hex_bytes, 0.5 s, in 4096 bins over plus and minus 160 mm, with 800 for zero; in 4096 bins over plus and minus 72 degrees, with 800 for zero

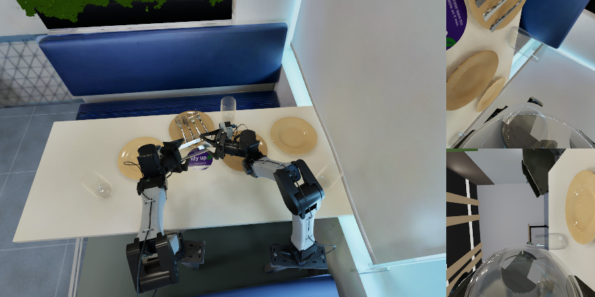R -79 792 494, -97 2 24, 1 100 -2, 75. L -150 794 464, 47 38 79, -23 -81 53, 74. Camera 1003, 0 86 51, 100 0 0

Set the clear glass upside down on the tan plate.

80181C7FD7FB803806A147F68167F78027FD806002
